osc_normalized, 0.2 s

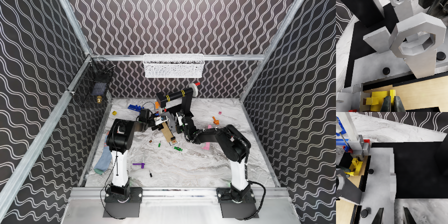R 447 -7 65, 78 37 -51, 43 -90 -1, 22. L 474 111 40, 49 -67 -56, -86 -28 -42, 6. Camera -125 62 900, 63 0 -78, 0 -100 0

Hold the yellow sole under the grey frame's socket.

[0.003, -0.002, -0.005, -0.004, 0.000, -0.001, 0.53, 0.000, 0.000, 0.000, 0.000, 0.000, 0.000, 1.00]
